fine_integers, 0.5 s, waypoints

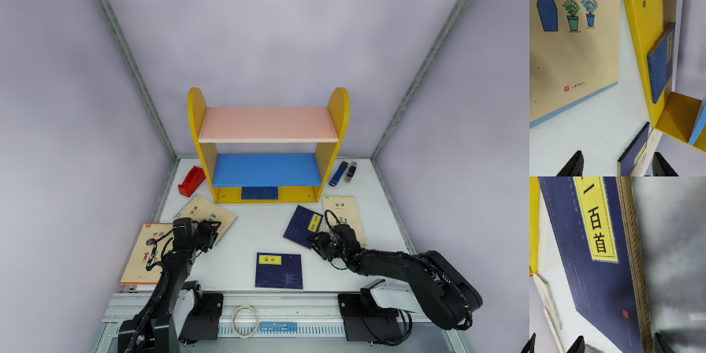R 228 -143 29, 49 56 -67, -44 -50 -75, 49. L 255 253 99, 70 -41 -59, 51 -28 81, 49. Camera -126 65 894, 64 -1 -77, 0 -100 1
22750,-14315,2940,-21811,8128,-3628,4877,25549,25254,9912,19483,11376,5682,4886

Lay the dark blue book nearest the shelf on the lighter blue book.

23750,-8389,3027,-20878,8431,-4175,4974,25558,25251,9924,19470,11356,5704,4978
